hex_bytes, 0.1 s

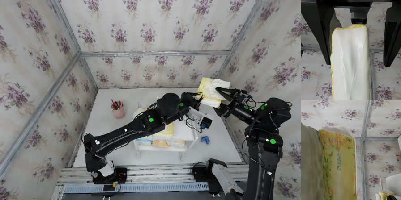R 284 390 353, -67 0 75, -1 100 -1, 73. L 219 385 341, 86 -6 51, 6 100 2, 20. Camera 876, 1 77 64, 100 -1 0

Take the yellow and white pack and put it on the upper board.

8C48657BB7AF91481E1E48BE80F75B85577E7F7FFF
